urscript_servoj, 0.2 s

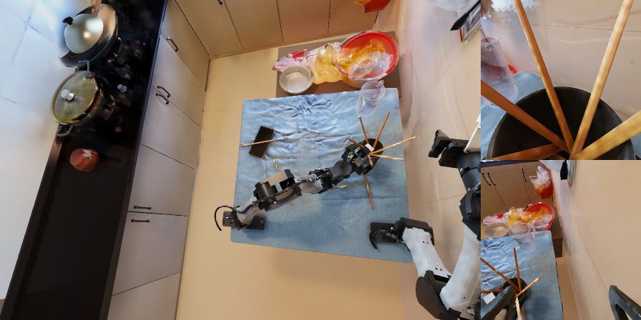R joints -9 54 84 -62 1 0, 249 -351 385, 83 -15 -53, -17 -99 1, 93. L joints -63 130 69 52 -13 -1, 303 -205 102, 64 -75 -16, -76 -64 -2, 76. Camera 2 4 1060, 25 30 -92, 8 -95 -29
servoj([-0.1517, 0.9366, 1.4593, -1.0811, 0.0175, 0.0037]) # right
rq_move(0) # right
servoj([-1.1032, 2.2731, 1.2047, 0.9001, -0.2341, -0.0206]) # left
rq_move(46) # left

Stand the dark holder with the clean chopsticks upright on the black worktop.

servoj([-0.1442, 0.9308, 1.4592, -1.0690, 0.0231, 0.0155]) # right
servoj([-1.1024, 2.2197, 1.1867, 0.9274, -0.2409, -0.0237]) # left
rq_move(159) # left
